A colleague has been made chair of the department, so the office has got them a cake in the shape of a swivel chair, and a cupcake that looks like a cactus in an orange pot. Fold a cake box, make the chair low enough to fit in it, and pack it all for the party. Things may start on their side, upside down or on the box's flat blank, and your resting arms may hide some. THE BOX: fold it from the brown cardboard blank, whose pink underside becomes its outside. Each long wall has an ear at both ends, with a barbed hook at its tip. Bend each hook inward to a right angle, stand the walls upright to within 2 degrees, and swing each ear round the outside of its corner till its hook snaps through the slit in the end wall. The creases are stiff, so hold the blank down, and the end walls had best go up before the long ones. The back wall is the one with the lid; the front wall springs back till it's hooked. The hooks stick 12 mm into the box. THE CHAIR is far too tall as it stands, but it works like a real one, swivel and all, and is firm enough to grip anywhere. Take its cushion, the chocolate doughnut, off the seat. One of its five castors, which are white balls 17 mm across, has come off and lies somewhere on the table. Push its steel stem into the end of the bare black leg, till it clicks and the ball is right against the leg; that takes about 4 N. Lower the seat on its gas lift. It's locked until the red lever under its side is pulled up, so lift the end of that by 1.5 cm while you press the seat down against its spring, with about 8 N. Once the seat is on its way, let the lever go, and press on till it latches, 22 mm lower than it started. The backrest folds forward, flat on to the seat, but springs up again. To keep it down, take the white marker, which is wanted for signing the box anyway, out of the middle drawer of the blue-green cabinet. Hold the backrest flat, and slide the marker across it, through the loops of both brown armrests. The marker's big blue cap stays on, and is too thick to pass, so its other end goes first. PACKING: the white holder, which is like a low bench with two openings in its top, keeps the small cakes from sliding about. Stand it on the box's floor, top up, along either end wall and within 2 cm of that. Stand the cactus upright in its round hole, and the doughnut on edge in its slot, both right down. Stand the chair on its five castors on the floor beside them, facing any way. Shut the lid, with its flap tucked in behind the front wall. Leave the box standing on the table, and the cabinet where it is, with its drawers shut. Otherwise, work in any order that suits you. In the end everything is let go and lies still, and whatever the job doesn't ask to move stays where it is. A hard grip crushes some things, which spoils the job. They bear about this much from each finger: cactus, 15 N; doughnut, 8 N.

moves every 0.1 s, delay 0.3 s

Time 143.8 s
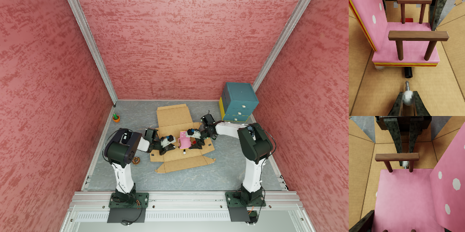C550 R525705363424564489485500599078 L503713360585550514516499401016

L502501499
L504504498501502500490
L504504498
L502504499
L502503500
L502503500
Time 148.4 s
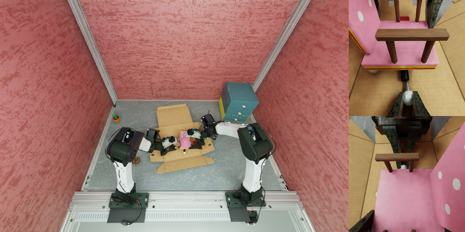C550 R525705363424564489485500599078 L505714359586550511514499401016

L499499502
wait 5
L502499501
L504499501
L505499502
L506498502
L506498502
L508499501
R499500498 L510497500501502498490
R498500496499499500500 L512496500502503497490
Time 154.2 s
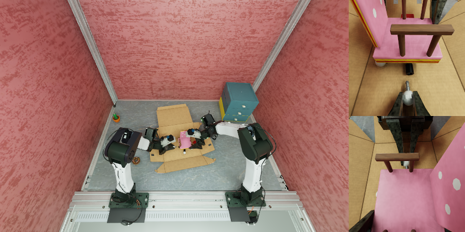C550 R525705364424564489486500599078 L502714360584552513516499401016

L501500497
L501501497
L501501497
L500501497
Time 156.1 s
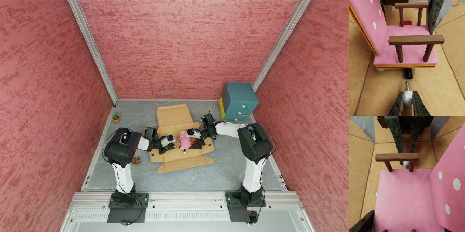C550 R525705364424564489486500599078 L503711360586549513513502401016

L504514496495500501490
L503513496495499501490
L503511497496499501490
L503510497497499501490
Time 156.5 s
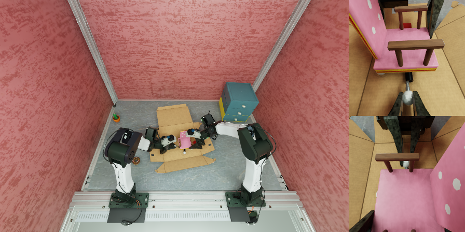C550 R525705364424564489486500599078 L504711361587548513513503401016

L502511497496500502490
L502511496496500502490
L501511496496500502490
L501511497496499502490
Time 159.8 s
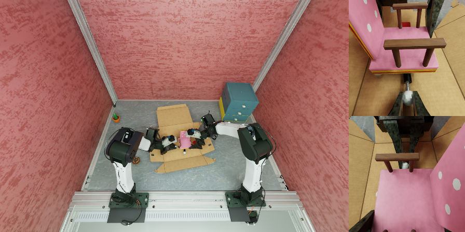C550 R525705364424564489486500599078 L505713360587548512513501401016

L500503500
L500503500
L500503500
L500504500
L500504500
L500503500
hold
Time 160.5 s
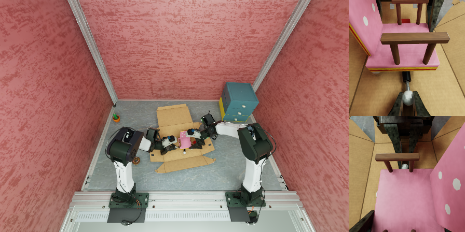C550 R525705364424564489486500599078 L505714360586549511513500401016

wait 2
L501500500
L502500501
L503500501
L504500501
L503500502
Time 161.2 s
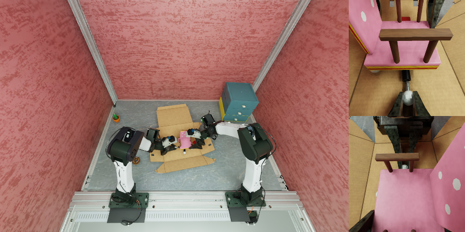C550 R525705364424564489486500599078 L505714360586550511513499401016

L502500502
L502500502
L502500502
L502500502
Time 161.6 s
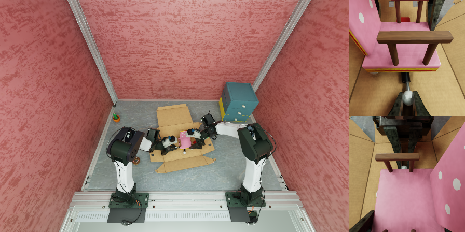C550 R525705364424564489486500599078 L506714359586550511513499401016

L501500502
hold
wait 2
L501500501
L502500501
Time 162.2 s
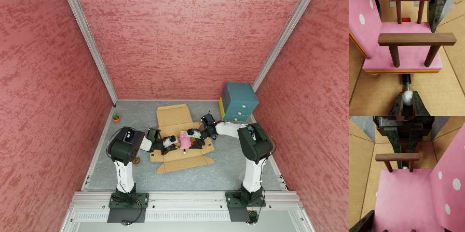C550 R525705364424564489486500599078 L506714360586550511514499401016

L503500501
L504500501
R499501498 L505498502501500499490
R497502496499499500500 L506496502502501498490
R496503494 L507495502502501498490
R495504493498498500500 L508493502503502497490
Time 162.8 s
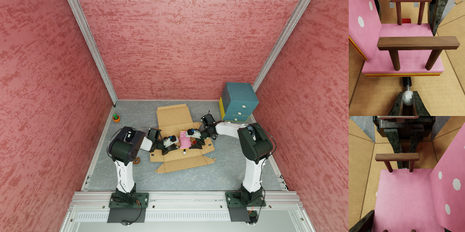C550 R525705364424564489486500599078 L507714360586550511513499401016

R495505491497498500500 L510491503504502497490
R494506489497497500500 L512490503504503496490
R493506487496497500500 L514488504505503496490
R492507486496496501500 L516486505506504495490
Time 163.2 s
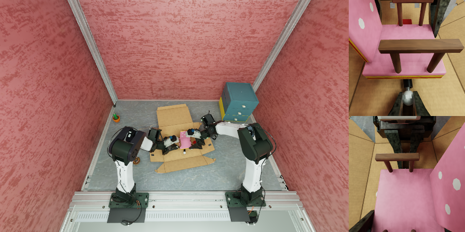C550 R525705363424564489486500599078 L507714361586550512514499401016

R492507486496496501500 L516486505506504495490
R492507486496496501500 L515487505507504495490
R492507486496496501500 L515487505507504495490
R492507486496496501500 L515487505507504495490
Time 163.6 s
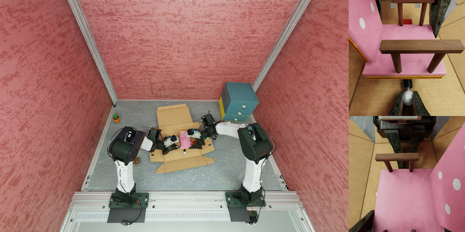C550 R525705364424564489486500599078 L507714361586550512514499401016

R492507486496496501500 L515486505507504495490
R492507486496496501500 L515487505507504496490
R492507486496496501500 L515487505507504496490
R492507486496496501500 L515487505507504496490
R491507486495496501500 L517484506508505495490
R490506485495496501500 L518481506509505494490
R489505485496496502500 L519479507510506493490
R489505484496495503500 L520476508511506492490
R489505484496495502500 L520476508511506492490
R488504484496495503500 L521473509512507491490
R487504483496495503500 L522471510513507490490
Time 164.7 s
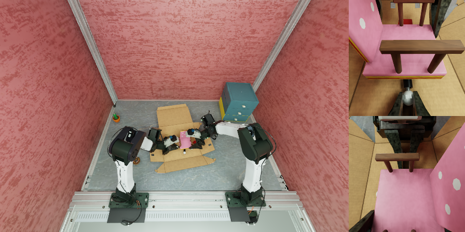C550 R526705364425565489486500599078 L508714361586550512514499401016

R487504483495495503500 L522471510513507490490
R487504483496495503500 L522471510513507490490
R487504483496495503500 L522471510513507490490
R487504483496495503500 L522471510513507491490
R487504483496495503500 L522471510513507491490
R487504483496495503500 L522471510513507491490
R487504483496495503500 L522471510513507491490
R487504483496495503500 L522471510513507491490
R487504483496495503500 L522471510513507491490
R490503487496496503500 L517476508511506492490
R492503490497497502500 L512480507509504494490
R492503490497497502500 L512480507509504494490
R494502492498498502500 L509484505507504495490
R495502494498498502500 L506487504506503496490
R496502495499498501500 L504489503505503497490
R496502495 L504489503505502497490
R497501496 L502491502504502498490
R498501497499499501500 L500493501503501498490
R499501499500500501500 L498495500502501499490
R500501500 L496497499501500500490
L495498499
L495498499
L496498498
L497498498
L497498498
L496498498
L496498498
L496498498
L497498498
L496498498
L497498498
L497498498
L497498497
L497498497
L497498498
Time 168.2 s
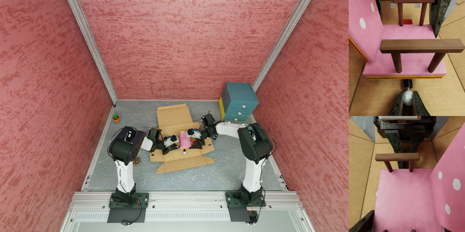C550 R526705364424564489486500599078 L508714361586550512514500401016

L497498498
L497498497
L497498497
L497498497
L497498497
L497498497
L497498498
L498498498
L499498499
L499498499
L500498499
R498500499 L503495500500501499490
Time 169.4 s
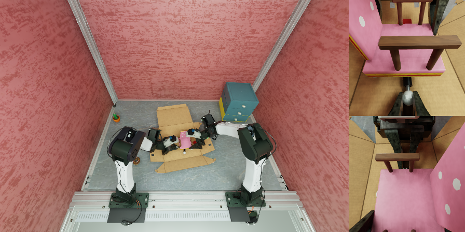C550 R525705363424564489485500599078 L507714360586550512514500401016

R497500497499499500500 L506492500501502498490
R496500495 L508490501502503497490
R495500494499498500500 L510487503504503496490
R494501493498498501500 L512484504505504495490
R494501493498498501500 L514481505506504494490
R493501492498497501500 L517479506507505493490
R492501490497497501500 L519476507508506492490
R492501490497497502500 L519476507508506492490
R491501489497496502500 L521474508509506491490
R490501488497496502500 L523472508510507490490
R489501488497496502500 L524470509510507490490
R489501488497496502500 L524470508511508490490
R489500488497496502500 L524470507511508490490
R490500489497496502500 L523470507510508489490
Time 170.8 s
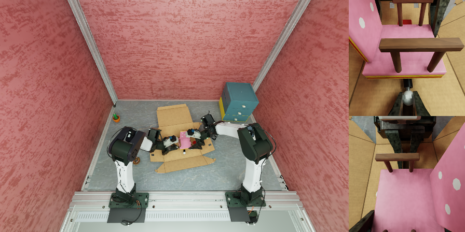C550 R525705363424564489485500599078 L507714360586550511514499401016

R490500489497496502500 L524469507510508489490
R490500489497496502500 L524469506510509489490
R489500488497496503500 L525468505510509488490
R489500488497496503500 L525468506510509488490
R489500488497496503500 L524468506510509488490
R489500488497496503500 L524468506511509488490
R490500488497496503500 L524468505511509488490
R489500488497496503500 L525468506511509488490
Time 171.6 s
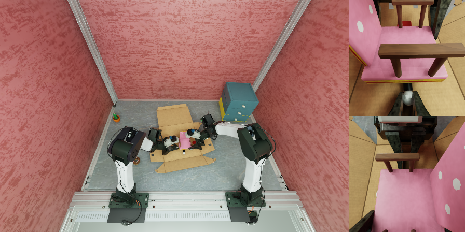C550 R525705363424564488485500599078 L508714360586550511513499401016

R490500488497496503500 L524469506511509488490
R489500488497496503500 L524468506511509488490
R489500488497496503500 L524468506511509488490
R493500492498497502500 L519476505508507491490
R496500495498498501500 L513484504505504494490
R498500498499499500500 L507492503503502497490
R501500501500500500500 L502499501500500500490
R500500500 L503499501500500500514
L503499501
L503499501
L503498501500500499491
L503498501500500499491
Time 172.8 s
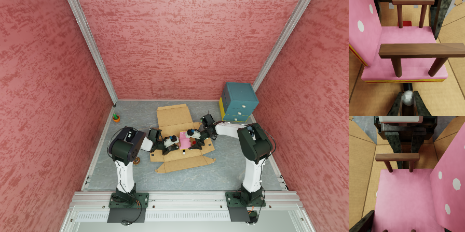C550 R525705363424564488485500599078 L508714360586550511514498401023

L503498501500500499495
L503498501
L503498501
L503498502
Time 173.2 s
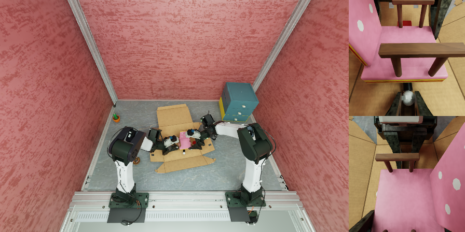C550 R525705363424564488485500599078 L508714360586550511514498401020

L502498502501500500512
L502498502501500500512
L501499502501500500506
L501499503
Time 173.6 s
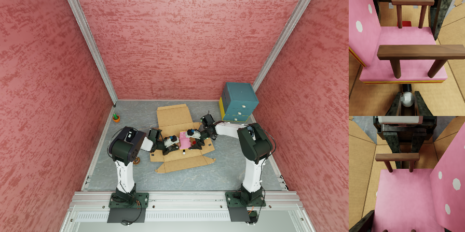C550 R525705363424564488485500599078 L508714360586550511514497401023

L501499503
L501498503
R500500500500500500514 L492491502
R500500500500500500505 L484484500
R501501500500500499512 L476477499
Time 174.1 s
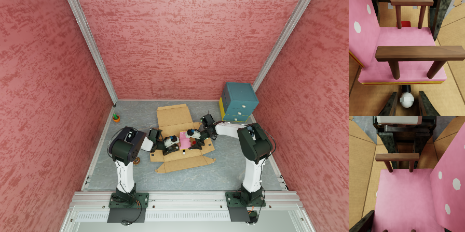C550 R525705363424564488485500599078 L508714359586550510513497401031

R501502501500501498506 L472472497
R509497502500501498506 L482466495500501501500
R517491504 L492462494498501503500
R519489504 L499463496497501503500
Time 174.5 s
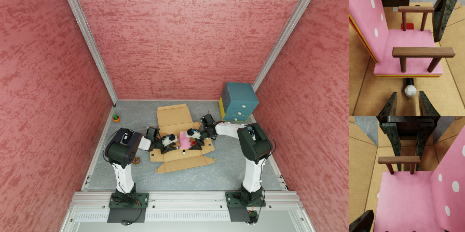C550 R524704362423562487484500599090 L504710361586550513516499401031

R521484506 L503461501497500505490
R521480506502501498500 L504463502496498507490
R521477505503500498500 L505461503495496509495
R517478504503500498500 L502470502496496507500
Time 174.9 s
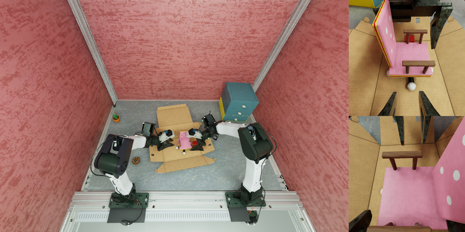C550 R527704362423562486484502599093 L501698361585551514516499401029

R519478505504502499500 L500470503495495508494
R521478506504504499500 L500470503494494509494
R525478508504506499500 L503462505495494510500
R532481512504512500491 L507459509495492512493
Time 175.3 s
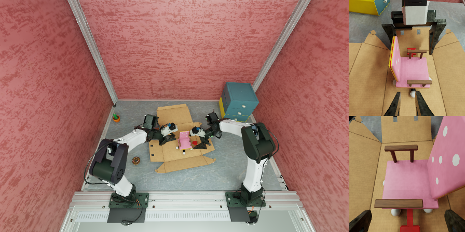C550 R532701363423562486484502599093 L504686363582555514518500402021

R538485515504518501491 L507463511494490515493
R543488517504522502487 L509480514492487519493
R543487523506525502492 L509499516489485522500
R541485528507526503488 L508520518486482525493
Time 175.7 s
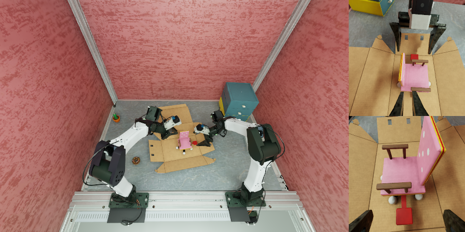C550 R538697366421561493491500600087 L507674366577562517522499402012

R541485529508526503492 L507529520486481526500
R542485531508527503490 L506530522488481526500
R542485531508528503493 L506529523490481526500
R542484531508528503491 L499521516493486520500
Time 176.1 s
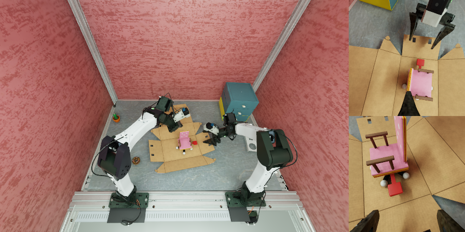C550 R551696370420558513515498599071 L514669372563575520532498405000

R542484532508528502494 L492515507496490514500
R544484533509529501492 L487508500497493509500
R546484533509530500494 L489503501499495505500
R547484533509531500492 L493501502500497503500
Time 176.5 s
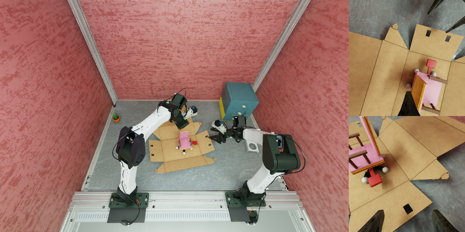C550 R561695375422554532536497593060 L520675378545587520543498410000

R549482534509532500495 L495500503
R550481534509533500493 L495500503
R551480533510533500495 L495500502
R552479532510534501495 L495500502
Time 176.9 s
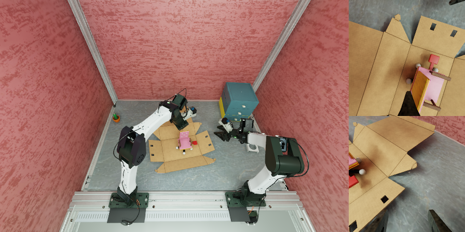C550 R574694382431549553560497580049 L518677378539590520548499412000

R553478532510534501500 L496500502
R555478532510535501500 L496500502
R557479532510535501500 L496500502
R558482530509535502500 L496500502
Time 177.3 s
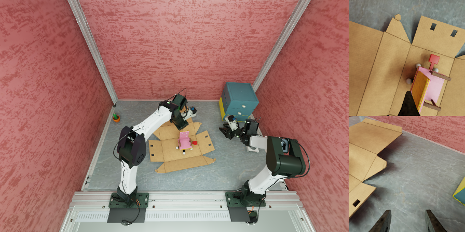C550 R585693389446545571578497562042 L517677378539590520548499412000

R559486528508535502500 L496500502
R547487521507528501500 L496500502
R546485520507527501500 L497499502
R545482520508526500500 L498499502
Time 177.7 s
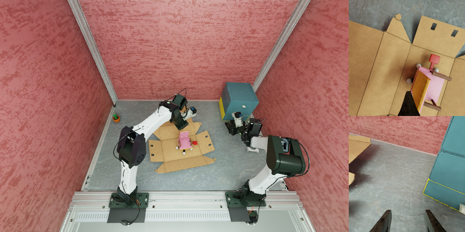C550 R596690396465540585592497540041 L517677378538590520548499412000

R545482520508526500500 L499499502
R539481517508521499500 L499499502
R536478516508520499500 L499499502
R535478515508519499500 L499498502
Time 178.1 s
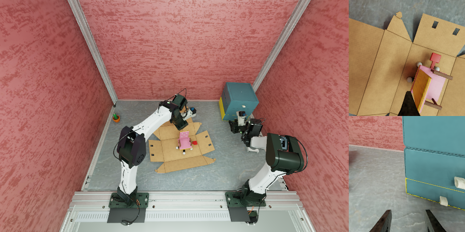C550 R604691399479538590597500523041 L517678378537591520548500412000

R534479515508518498500 L499499502
R532481513508517498500 L499498502
R531481512507516498500 L500498502
R531480511507516498500 L500498502
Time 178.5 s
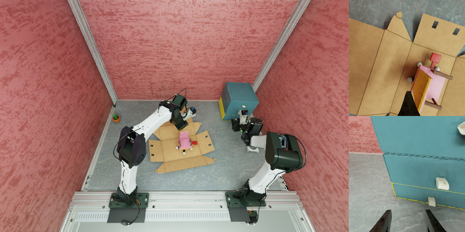C550 R608690402487537592599501513041 L517678378537591520548500412000

R531479511508516498500 L500498502
R530480510507515498500 L499498502
R527482509507514498500 L499498502
R524482508507512498500 L500498502
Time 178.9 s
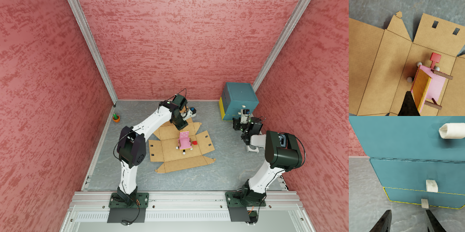C550 R612690404494536593600502506041 L517678378537591520548500412000

R522482507507511497500 L500499502
R521482506506510497500 L500498502
R521481506506510497500 L500498502
R520481506506510497500 L500498502
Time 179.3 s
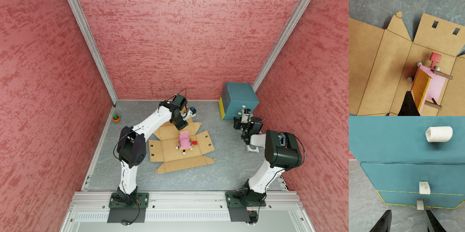C550 R614690405498535593600502502041 L517678378537591520548500412000

R520482506506510497500 L500498502
R520482506506509497500 L500498502
R520482506506509497500 L500499502
R520482506506509497500
R520482506506509497500
